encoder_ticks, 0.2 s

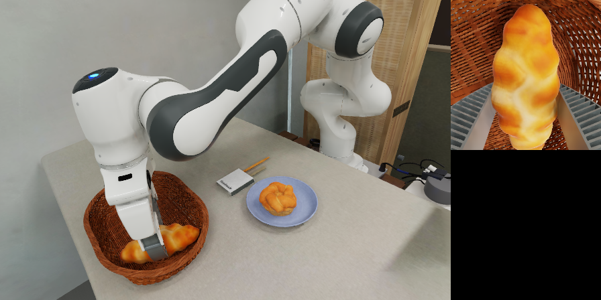R joints 29 25 -36 -92 16 112 -123, 665 -10 32, 0 1 -100, 37 93 1, 66. Camera 745 412 514, -47 -69 -56, -78 62 -11
2375,2330,1642,1003,2227,3326,649,66

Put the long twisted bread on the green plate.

2370,2313,1636,1074,2207,3238,662,64
